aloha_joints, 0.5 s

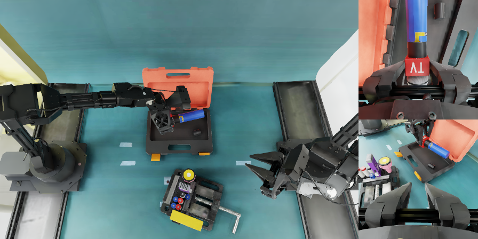R joints 53 -30 60 -68 74 115, -30 -214 198, 49 76 -44, 84 -54 0, 24. L joints 22 14 13 -2 48 9, 163 47 80, 7 -24 -97, -97 -24 -1, 40. Camera -202 -7 873, 42 1 -91, 0 -100 -2
[0.390, 0.249, 0.231, -0.044, 0.829, 0.158, 0.52, 0.918, -0.532, 1.047, -1.193, 1.290, 2.014, 0.31]

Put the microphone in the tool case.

[0.390, 0.301, 0.280, -0.047, 0.748, 0.163, 0.00, 0.918, -0.532, 1.047, -1.193, 1.290, 2.014, 0.30]
